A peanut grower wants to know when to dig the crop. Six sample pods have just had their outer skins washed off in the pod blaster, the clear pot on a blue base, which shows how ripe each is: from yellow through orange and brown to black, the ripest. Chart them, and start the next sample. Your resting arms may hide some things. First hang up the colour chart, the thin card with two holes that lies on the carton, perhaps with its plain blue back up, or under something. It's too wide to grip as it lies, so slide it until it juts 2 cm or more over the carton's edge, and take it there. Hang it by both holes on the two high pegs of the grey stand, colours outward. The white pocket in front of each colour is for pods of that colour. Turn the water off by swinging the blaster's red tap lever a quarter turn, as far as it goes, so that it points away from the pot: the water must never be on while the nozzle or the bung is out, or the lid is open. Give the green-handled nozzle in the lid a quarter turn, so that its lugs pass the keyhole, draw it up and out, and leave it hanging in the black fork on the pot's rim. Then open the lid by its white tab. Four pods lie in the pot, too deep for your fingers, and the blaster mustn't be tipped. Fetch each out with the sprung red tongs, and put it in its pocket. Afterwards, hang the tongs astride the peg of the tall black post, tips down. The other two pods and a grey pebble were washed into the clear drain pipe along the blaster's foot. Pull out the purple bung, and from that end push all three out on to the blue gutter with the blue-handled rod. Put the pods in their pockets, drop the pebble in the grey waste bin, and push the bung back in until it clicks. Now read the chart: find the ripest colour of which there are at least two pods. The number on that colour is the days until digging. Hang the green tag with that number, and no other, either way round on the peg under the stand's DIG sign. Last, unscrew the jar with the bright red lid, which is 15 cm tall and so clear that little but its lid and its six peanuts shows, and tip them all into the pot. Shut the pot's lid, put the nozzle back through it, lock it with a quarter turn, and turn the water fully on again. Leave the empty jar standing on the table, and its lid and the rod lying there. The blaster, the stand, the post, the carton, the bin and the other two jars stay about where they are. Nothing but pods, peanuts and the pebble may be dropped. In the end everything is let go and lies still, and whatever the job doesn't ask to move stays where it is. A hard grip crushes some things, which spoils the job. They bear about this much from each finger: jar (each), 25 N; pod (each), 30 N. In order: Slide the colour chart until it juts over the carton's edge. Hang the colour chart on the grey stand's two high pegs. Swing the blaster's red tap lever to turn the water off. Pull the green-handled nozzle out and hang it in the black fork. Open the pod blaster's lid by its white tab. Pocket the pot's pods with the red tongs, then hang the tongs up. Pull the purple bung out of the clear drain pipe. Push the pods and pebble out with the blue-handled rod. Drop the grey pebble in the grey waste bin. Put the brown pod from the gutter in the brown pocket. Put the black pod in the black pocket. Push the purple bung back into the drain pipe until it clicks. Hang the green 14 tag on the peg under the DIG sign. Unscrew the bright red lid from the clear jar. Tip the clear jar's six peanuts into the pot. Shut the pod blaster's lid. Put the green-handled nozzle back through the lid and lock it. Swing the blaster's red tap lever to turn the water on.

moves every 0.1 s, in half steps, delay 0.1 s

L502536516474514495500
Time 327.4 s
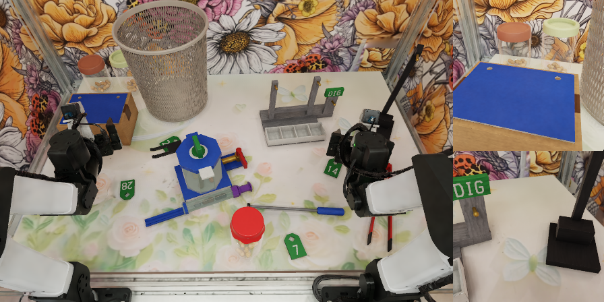C553 R581650378528530591596497472096 L407638383478517596598500522096

L502570531447528490500
L485572558431536482500
L475566574423540478500
L467562582421540477500
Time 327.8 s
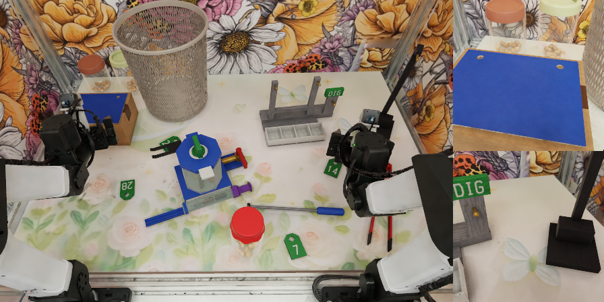C553 R581650378528530591596497472096 L404642388485531594599499516096

L466558578420540475500
L466552570425538478500
L467544561431534478500
L470532556447528482500
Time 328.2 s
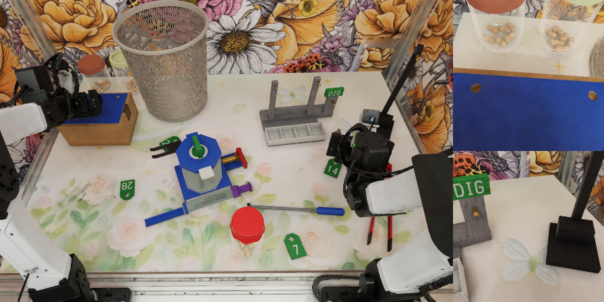C553 R581650378528530591596497472096 L392643411503560580600493502096

L471522558459522487500
L482530538474514491500
L488538524486508494500
L500540500490506494500
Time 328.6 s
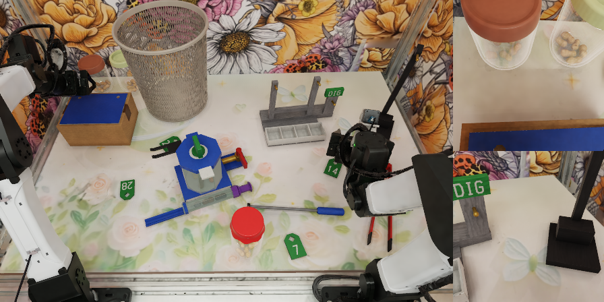C553 R581650378528530591596497472096 L386643424511570570599489495096

L501528498493504496500
L500514500
L498506501
L498506501
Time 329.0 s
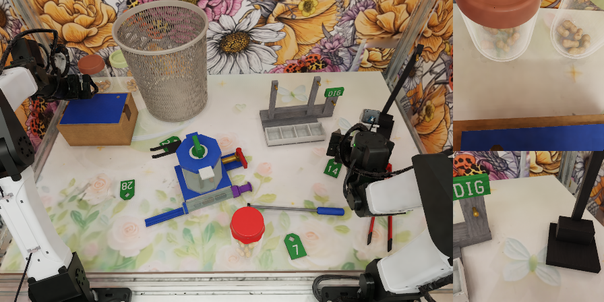C553 R581650378528530591596497472096 L386646424512572568599488495096

L498506501
L498506501
L499508498
L502506499
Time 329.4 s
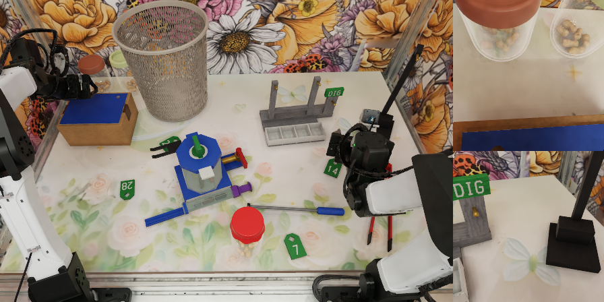C553 R581650378528530591596497472096 L386646424513572568599487494096

hold
hold
hold
hold
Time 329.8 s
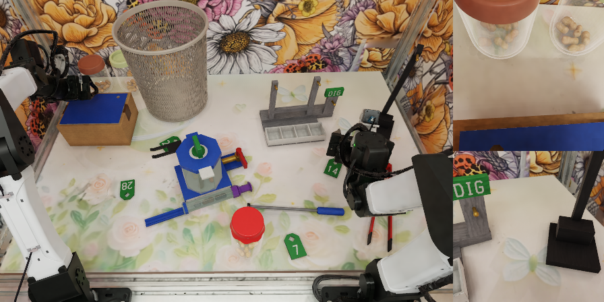C553 R581650378528530591596497472096 L386647424514573567599487494096

hold
L499506502
L497512505502500501500
L497520505
L497526503
L498534499
L498544492498500499500
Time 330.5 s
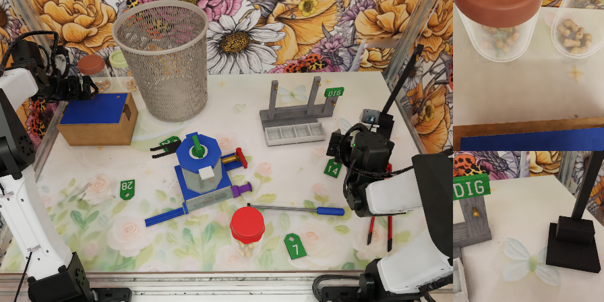C553 R581650378528530591596497472096 L385648425514572568599487493096

L498538492
L498528494
L498520494
L500520492
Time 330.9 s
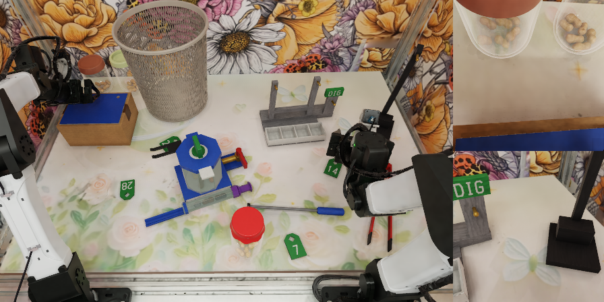C553 R581650378528530591596497472096 L385651425514572568599487493096

L500520492
L500520492
L499520490
L501520487493498498500
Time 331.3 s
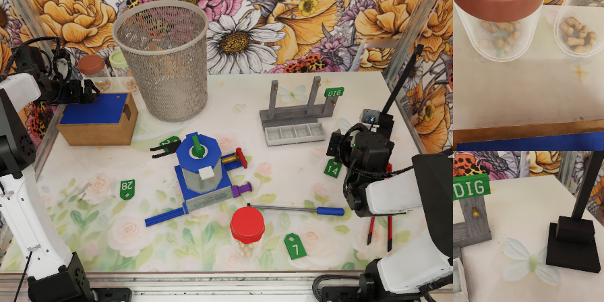C553 R581650378528530591596497472096 L385651425514571569599488493096

L503518487491498498500
L504518486491498496500
L504518486491498496500
L504518486491498496500
L504518486491498496500
L503516489491498498500
L503516489491498498500
L503516489493498498500
L503516489493498498500
L503516489493498498500
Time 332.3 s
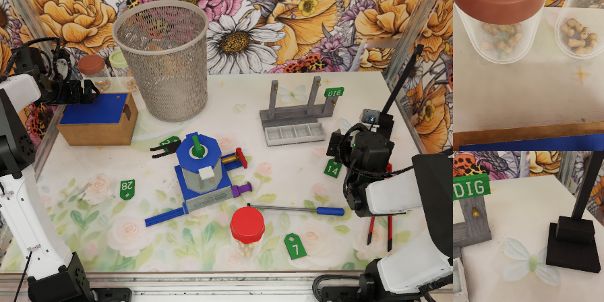C553 R581650378528530591596497472096 L385651426514570570599488492096

L503514489491498498500
L503514489491498498500
L503514489491498498500
L503514489493498496500
L501514489493498496500
L503514489493498496500
L503514489493498498500
L525516487491514496500
L548518484489528497500
L560518483489540497500
L570516484490548494500
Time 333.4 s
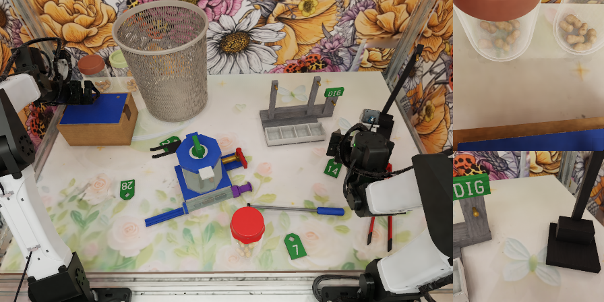C553 R581650378528530591596497472096 L385651424515572568599490489096

L580514490494554493500
L588512496497558490500
L594510501501560487500
L597508504503560487500
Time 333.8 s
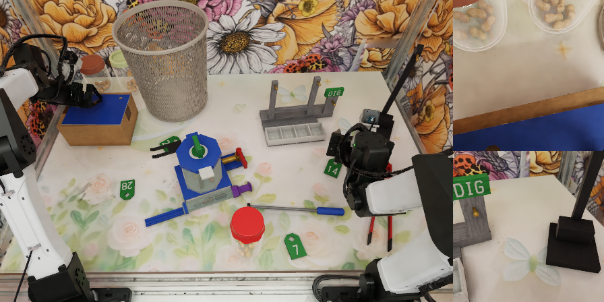C553 R581650378528530591596497472096 L389651422523576561596491475096

L594506509504554486500
L589504512507548488500
L579506513507536488500
L566508513507528488500
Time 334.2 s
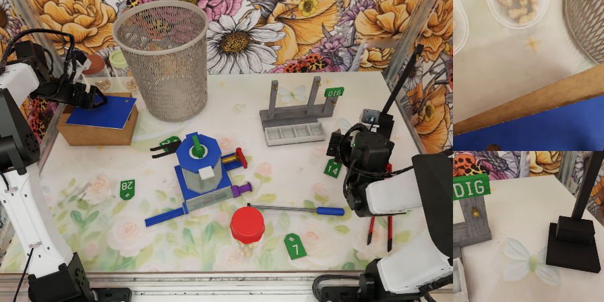C553 R581650378528530591596497472096 L394651421533577555591489460096

L544502515503522487500
L528494517500520485500
L524468520501518487500
L521444521505514488500
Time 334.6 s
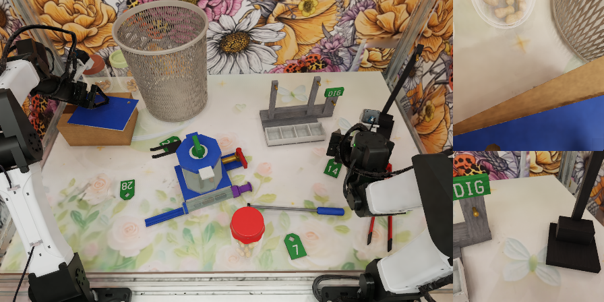C553 R581650378528530591596497472096 L396651420537578550589485457096

L518428526515514494500
L512410534522512496500
L502406558538510504500
L492400583555510510500
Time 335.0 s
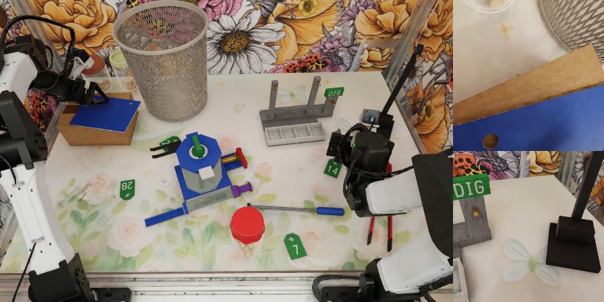C553 R581650378528530591596497472096 L397649418542581541587476458096

L481398566568502518492
L471388546580494525492
L468378490583484530482
L465370456583478535486
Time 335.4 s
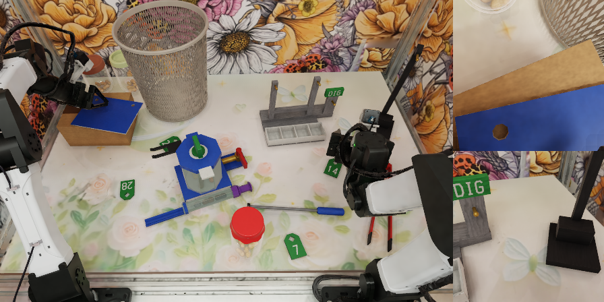C553 R581650378528530591596497472096 L398650414539579546589481459086

L459368443581476537481
L453370445579476538488
L451370468577480538485
L455370481575484537491
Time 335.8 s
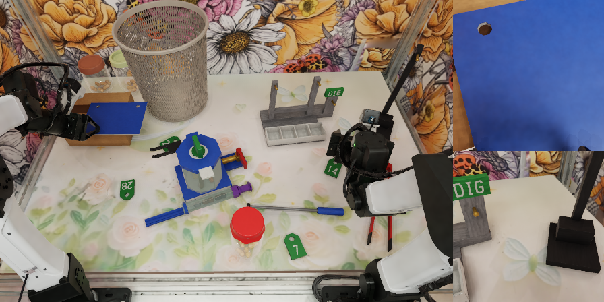C553 R581650378528530591596497472096 L398651388526579556595490470062

L461374503570490534490
L467382507565494532495
L468382534560498527500
L470384554557502525500
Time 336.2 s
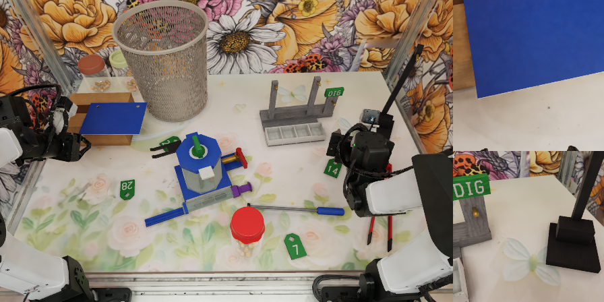C553 R581650378528530591596497472096 L397650375517576563597498477051

L468382571555504524500
L470386571553504525500
L471386568552504523500
L471386568552504523500
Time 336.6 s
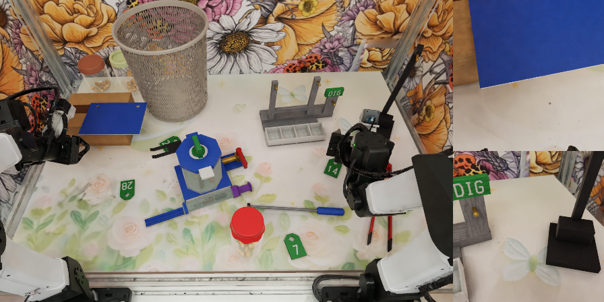C553 R581650378528530591596497472096 L397650374515575564597500477051

L473390568550504523500
L476402563545504520500
L482424553538504516500
L486450539528504511500
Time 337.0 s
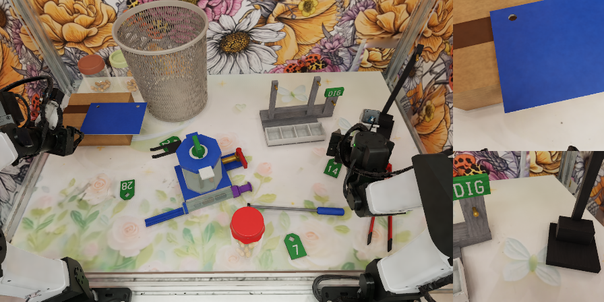C553 R581650378528530591596497472096 L395641379511567573597508478051

L491468527519504507500
L493476521514502506500
L496484516511502503500
L499490511507500502500
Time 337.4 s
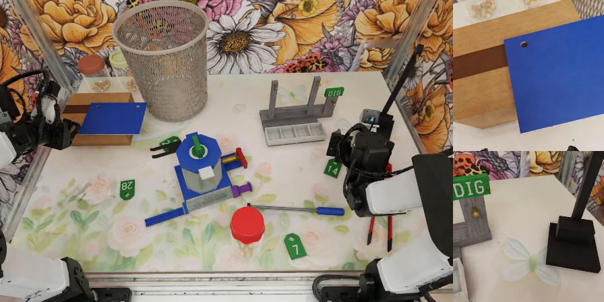C553 R581650378528530591596497472096 L393637382510561578596513477051

L499498504
hold
L501506498
L503508497
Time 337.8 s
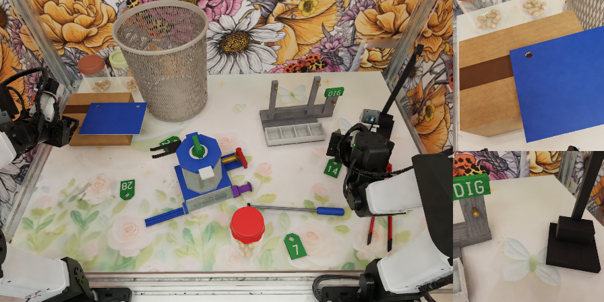C553 R581650378528530591596497472096 L393635383510559580596515477051

L501508498
L501508498
L501508498
L501508498
L501508498
L499506496
L492504502505498526500
L486500508513496553500
L493500506517496576500
L500490506523498589500
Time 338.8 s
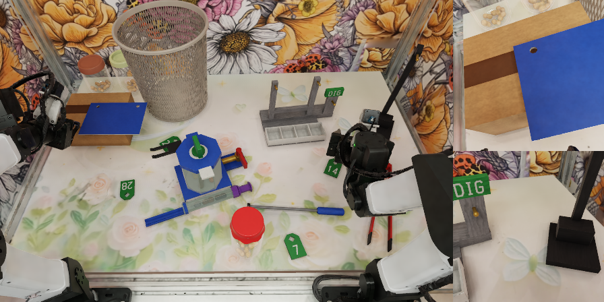C553 R581650378528530591596497472096 L393638383503559581594526478051

L502480506527498594500
L500474506529496596500
L503472503531496595500
L507466502533494595500
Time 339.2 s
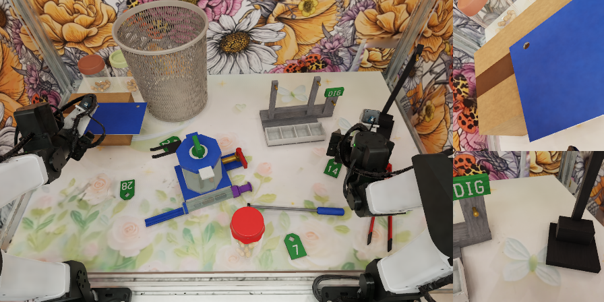C553 R581650378528530591596497472096 L398642382484551585574563476051

L510464499535494594500
L512466499534494592500
L508480492530492583500
L507484488528488575500
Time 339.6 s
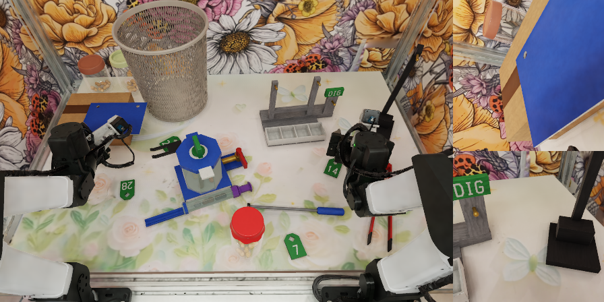C553 R581650378528530591596497472096 L404645381471532590538590480051

L513504494519482559500
L519522501510478543500
L522526519505476526500
L516522535501476512500
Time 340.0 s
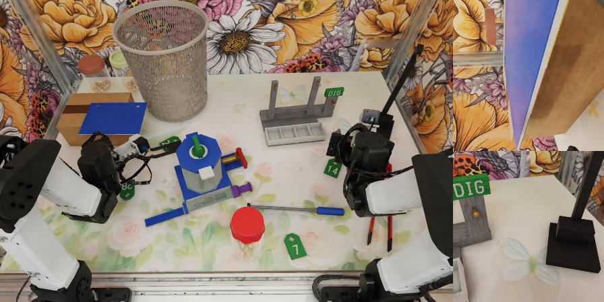C553 R581650378528530591596497472096 L410655381462523589511597480051

L509496554507478504500
L503486555508482500500
L499494532504488499500
L497504513500494500500
